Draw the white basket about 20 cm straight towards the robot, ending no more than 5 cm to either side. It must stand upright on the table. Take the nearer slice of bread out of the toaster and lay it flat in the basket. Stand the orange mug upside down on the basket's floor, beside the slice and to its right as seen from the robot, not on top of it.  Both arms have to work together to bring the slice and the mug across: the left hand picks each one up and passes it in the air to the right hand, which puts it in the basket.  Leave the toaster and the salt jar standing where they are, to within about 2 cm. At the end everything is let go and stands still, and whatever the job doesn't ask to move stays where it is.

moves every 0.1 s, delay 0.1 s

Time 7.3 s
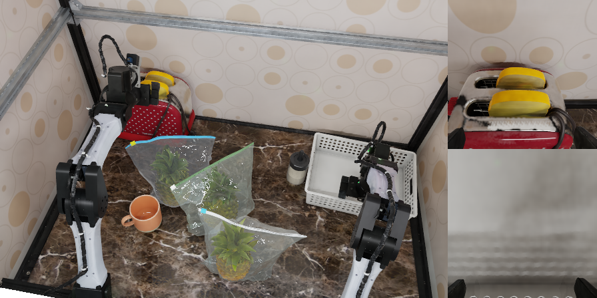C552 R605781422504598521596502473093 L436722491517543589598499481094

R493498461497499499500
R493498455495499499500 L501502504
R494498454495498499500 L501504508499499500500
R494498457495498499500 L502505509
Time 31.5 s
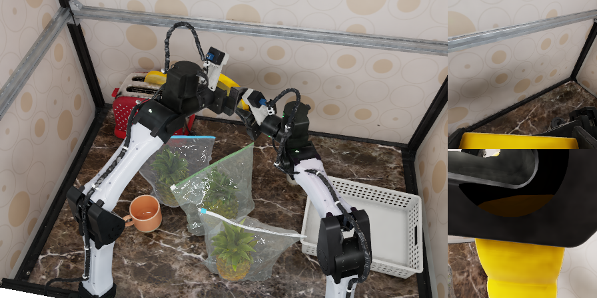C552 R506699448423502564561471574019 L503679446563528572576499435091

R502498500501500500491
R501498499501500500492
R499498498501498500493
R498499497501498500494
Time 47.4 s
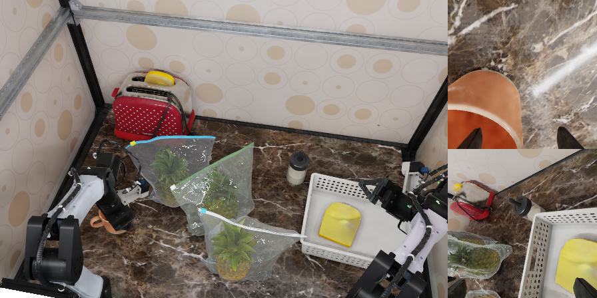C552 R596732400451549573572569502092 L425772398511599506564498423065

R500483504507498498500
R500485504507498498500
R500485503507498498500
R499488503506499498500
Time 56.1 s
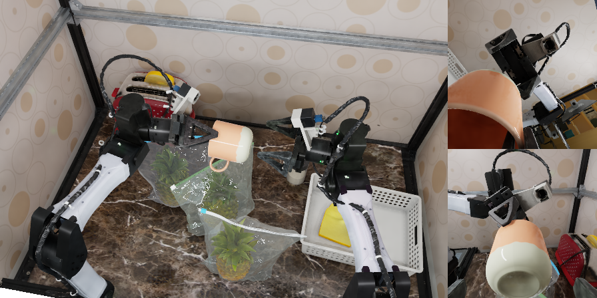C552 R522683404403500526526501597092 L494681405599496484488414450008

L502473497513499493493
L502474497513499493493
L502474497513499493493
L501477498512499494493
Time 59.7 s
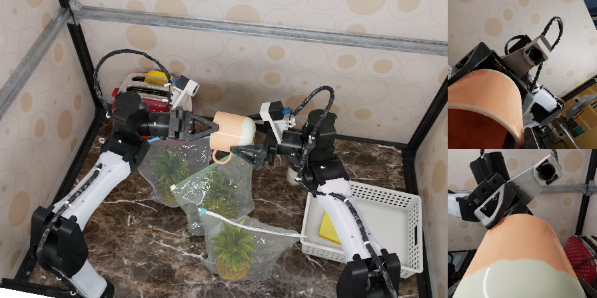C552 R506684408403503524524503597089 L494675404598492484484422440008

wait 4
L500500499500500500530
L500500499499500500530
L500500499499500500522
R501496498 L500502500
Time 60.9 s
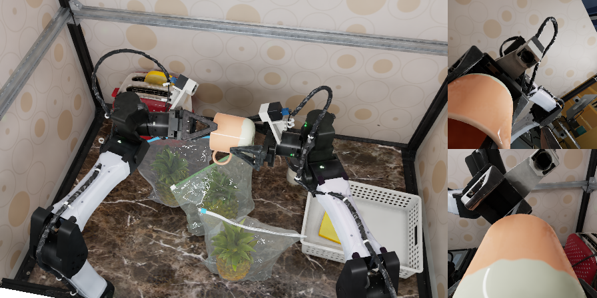C552 R506686409403504524524504597089 L494674404598491484483423439037

R501494498 L497503502
R501494498 L492503503
R505496497501502499490 L483503505
R510497497501504498490 L475503506500500500500
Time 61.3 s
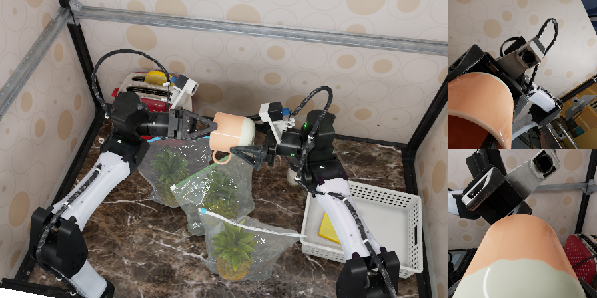C552 R506685409403504524524503597089 L494674404598491484483422440037

R520499496499508496490 L465503509500497501500
R530500496498512494490 L461504509499494501500
R541503496497517491490 L461501509499491501500
R545507496496519490490 L464500509499488501500
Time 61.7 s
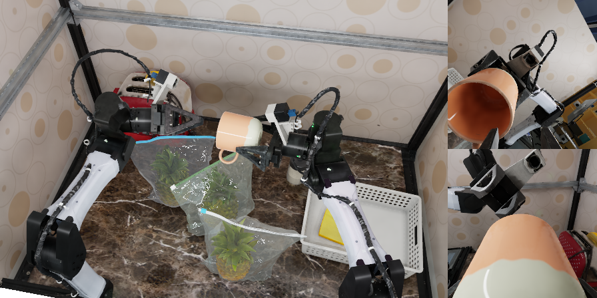C552 R512684409405506532532501595089 L483672408599490492487422438037

R535510497496515491490 L475501507499491501500
R535513497495515491490 L477504510497488501500
R537516498494516490490 L476506516496485501500
R533514498494514492490 L478509519495486501500
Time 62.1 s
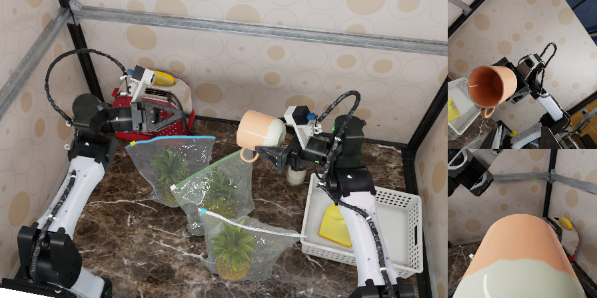C552 R524685408414514548549498587089 L473668409599490503494425434037

R537512496494516491490 L479509519495486501500
R538510495495516491490 L482509518495487501500
R532508494496513492490 L485509516495489501500
R536507494496514491490 L487507513497491501500
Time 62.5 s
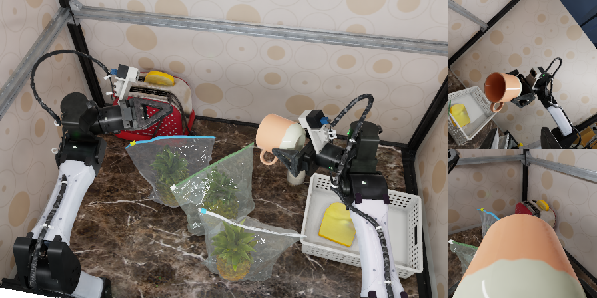C552 R537688408425524562564498577089 L467667413598490516503423436037

R537507493495514490490 L490506511498493501500
R533505493495512491490 L491505509498494501500
R535505493495511491490 L494505507498496501500
R536507491494510491490 L496504505499497501500
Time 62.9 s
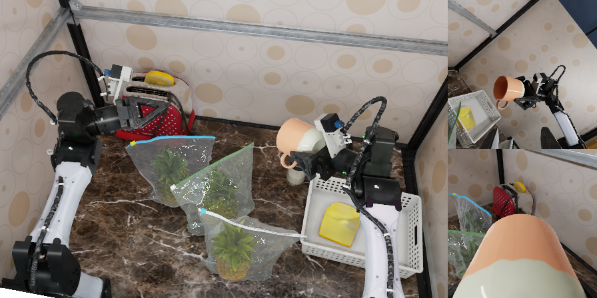C552 R549692408439534571575496566089 L465668415597491523507422438037

R535507490494509491490 L497503504
R536511490492508491490 L497502503
R534515491490506491490 L497502503
R535518492488506491490 L498501502
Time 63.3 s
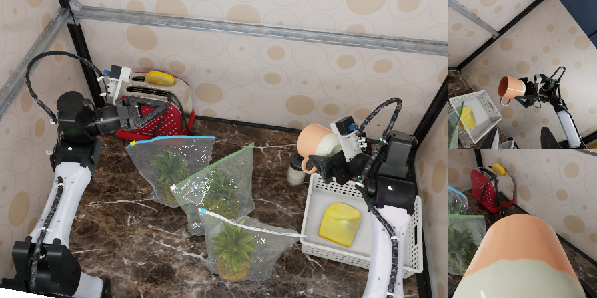C552 R562695406452544576582492556089 L464669416597491524508422439037

R536523494486506491490
R536526493485506492490
R535526492485506492490
R536525491485506492490
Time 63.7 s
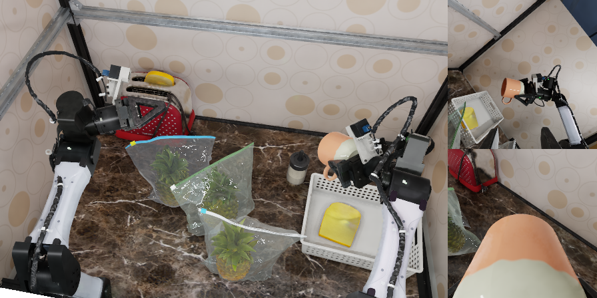C552 R575700405465556575587490548089 L464669416597492525509422438037

R536524491486506492490
R536523491486506493490
R536523491486506493490
R536523492485506493490
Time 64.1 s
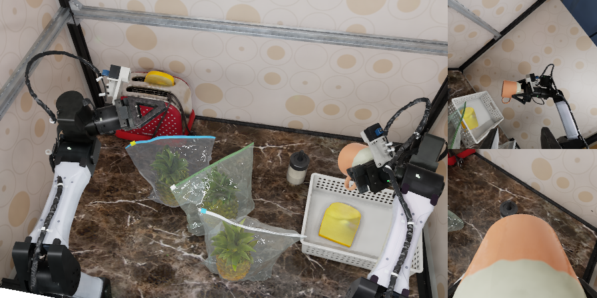C552 R588707403478568570590487541089 L464669416597492525509422438037

R535523492486506493490
R535524491485506493490
R536525490485506493490
R534524491485506493490
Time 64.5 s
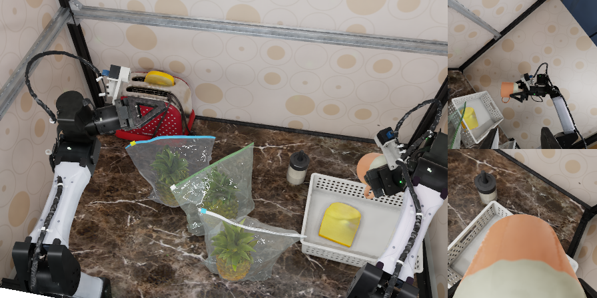C552 R601713402491578562592483535089 L464669416597492525509422438037

R532528491484504494490
R529533490482503495490
R522530490484501496490
R516535490482498498490
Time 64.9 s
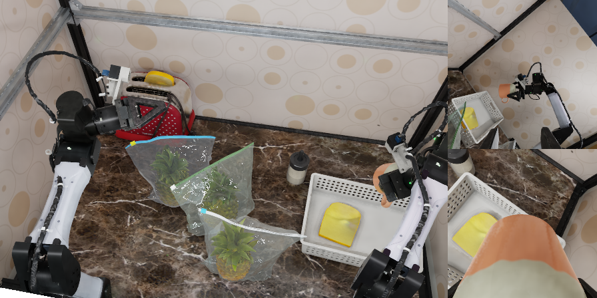C552 R612721401502586551593479531089 L464669416597492525509422438037

R512539489480495498490
R507535490481495500490
R505540489479494501490
R503541488478492501490
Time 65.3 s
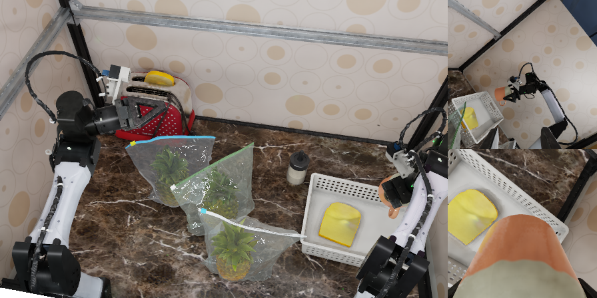C552 R617732400505593537591481536089 L464669416597492525509422438037

R501536488481492501490
R500540487480492502490
R498543486479492502490
R496540486480492503490
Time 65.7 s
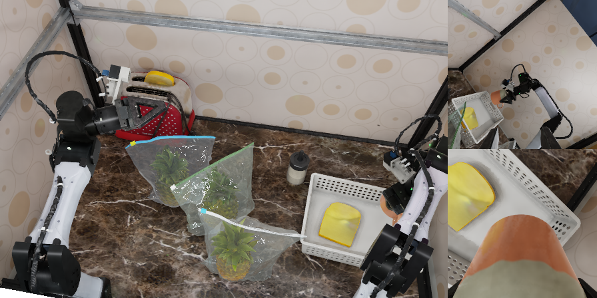C552 R621742399506597524589484543089 L464669416597492525509422438037

R494546486481493504490
R493549486483494504490
R492543486485495504490
R492544489488496504490
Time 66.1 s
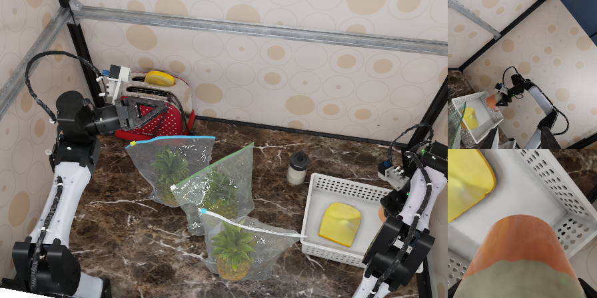C552 R622754398506599513587489549089 L464669416597492525509422438037

R492541491491496504490
R491540491492497504490
R491530491492497504490
R491527491492498504490
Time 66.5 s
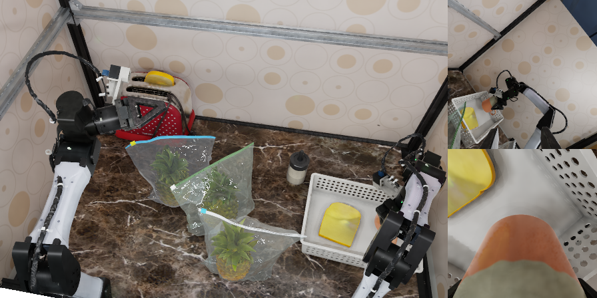C552 R623764398506599509586490550089 L464669416597492525509422438037

R491525491493498505490
R489526489492498505490
R488526487491498506490
R488523487491498506490
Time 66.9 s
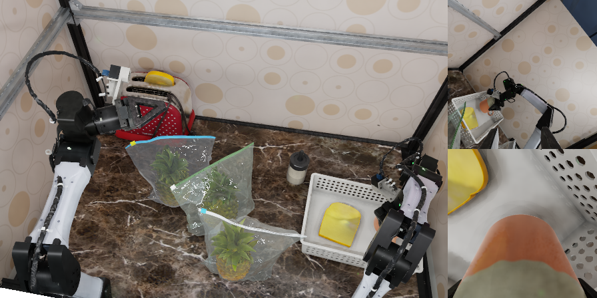C552 R624769399507599510586488550089 L464669416597492525509422438037

R488520487491498506490
R488519487492498506490
R487520486491498506490
R487522485491498506490
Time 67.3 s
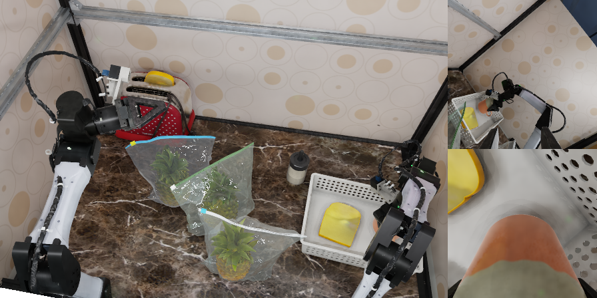C552 R624771400508599511586488550089 L464669416597492525509422438037

R487519485491498506490
R487516485491498506490
R487514486491498506490
R487513485491498506490
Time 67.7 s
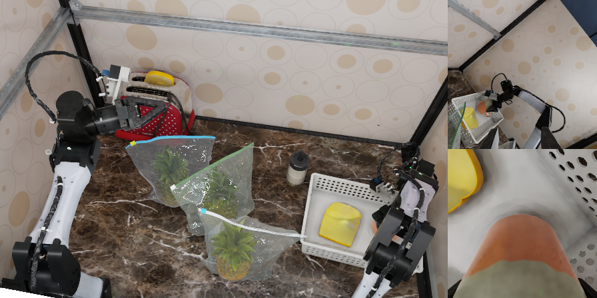C552 R624773400508599511586488550089 L464669416597492525509422438037

R487513485490498506490
R486513484490498506490
R487512484491498506490
R489507486492498505490
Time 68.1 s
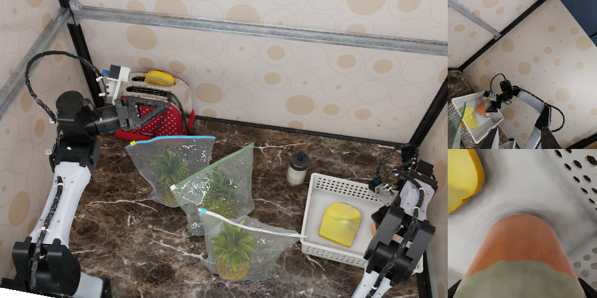C552 R623775399506599509585490551089 L464669416597492525509422438037

R492503489495499504490
R495500493497500503490
R497499497
hold
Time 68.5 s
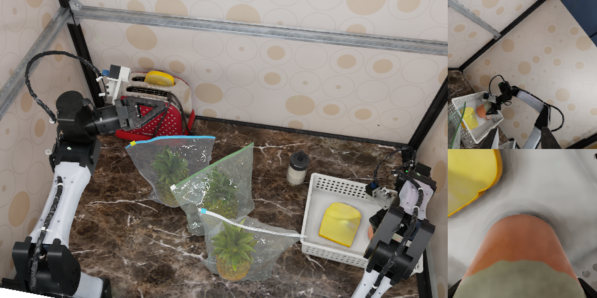C552 R621777396503600504585496553089 L464669416597492525509422438037

hold
R500499502
R501499502
R501499502
R501499502
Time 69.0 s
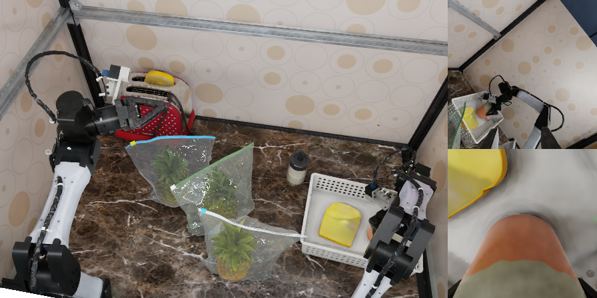C552 R620777396502600503585497553089 L464669416597492525509422438037

R501499502
R501499502
R502499502
R502499501
R502499501
R501499501
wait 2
R501502501
R501504500
R500507500
R500509500
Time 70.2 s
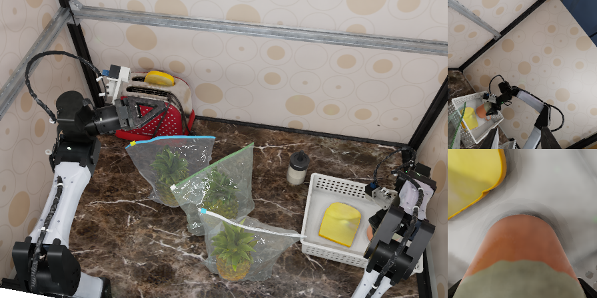C552 R621777396502600504585496553089 L464669416597492525509422438037

R499512498
R498514497
R497513496
R497513496
R497513496
R498513496
R498513496
R500500500500500500490
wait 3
R500500500500500500514
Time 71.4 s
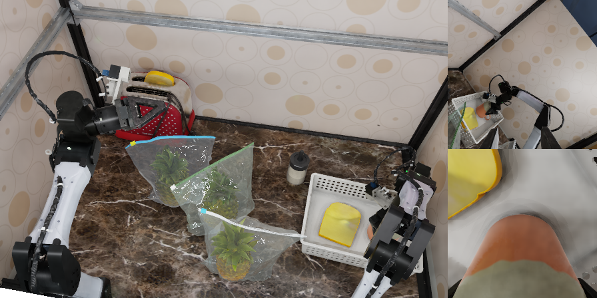C552 R621777397503600505585495553089 L464669416597492525509422438037

R500500500500500500505
hold
hold
R499501498
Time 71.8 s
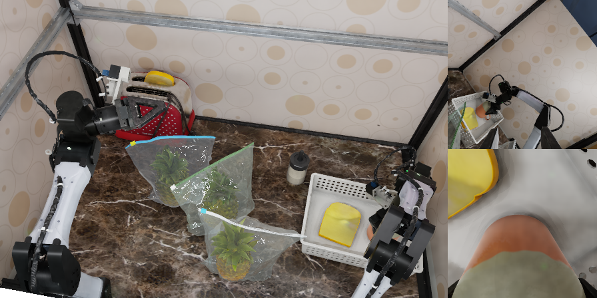C552 R621777398503600506585494553092 L464669416597492525509422438037

R499501497
R499501498
R499501498
R499497499
R499493499
R499482499
R500473499
R499460496501502500500
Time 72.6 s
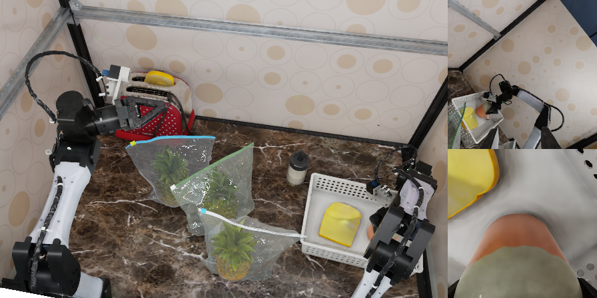C552 R621774398503600505585494553092 L464669416597492525509422438037

R497450494502503499500
R493439489504506498500
R490429485505509498500
R489430481506512498500
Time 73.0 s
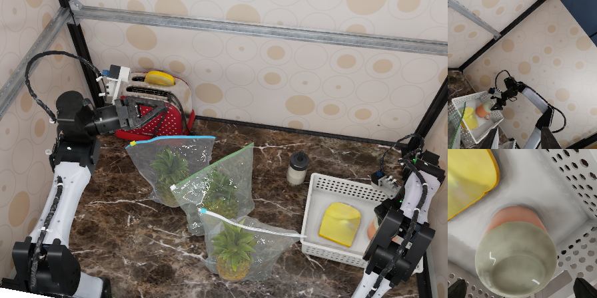C552 R622761398505600508586492550092 L464669416597492525509422438037

R488436480506513498500
R489454481504511500500
R491468484502509501500
R494482490500506501500
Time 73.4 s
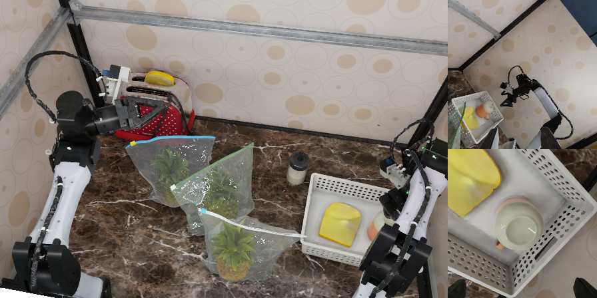C552 R619743394509599514590486541092 L464669416597492525509422438037

R495490493500504501500
R497493495
R498494496
R498494498
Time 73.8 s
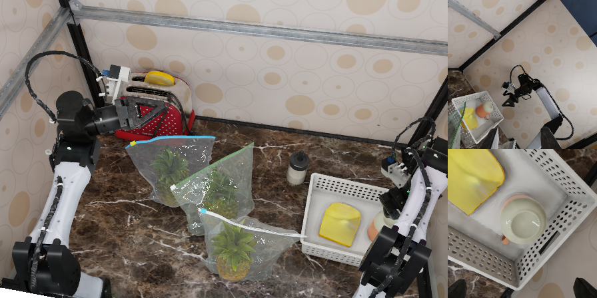C552 R618741392508599513592488538092 L464669416597492525509422438037

R499494498
R499493498
R499494498
R499495499
